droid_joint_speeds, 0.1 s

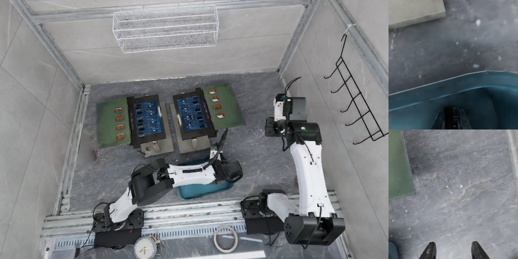R joints -7 61 66 -61 -1 -2, 268 -336 244, 55 -6 -83, -10 -99 1, 32. L joints -75 128 90 -43 -28 -68, 191 -109 19, 48 -2 -88, -8 -100 -2, 12. Camera -112 -12 973, 47 -2 -88, -8 -100 -1

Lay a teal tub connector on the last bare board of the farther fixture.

[0.00, 0.00, 0.00, 0.00, 0.00, 0.00, 0.63, 0.02, -0.36, -0.06, -0.31, 0.39, 0.64, 0.94]
